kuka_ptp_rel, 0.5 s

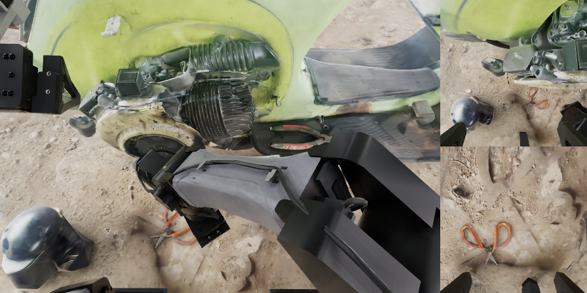R joints 55 108 65 -51 5 112, 183 35 205, 3 -10 -99, -84 -55 3, 82. L joints 13 75 99 -84 6 11, 272 255 516, 49 1 -87, 1 -100 -1, 92. Camera 47 2 755, 52 0 -86, 1 -100 1

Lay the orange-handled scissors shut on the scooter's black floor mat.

R: PTP_REL {A1 1.69, A2 11.70, A3 3.00, A4 9.06, A5 -0.74, A6 -0.03}
R: GRIP(82.9)
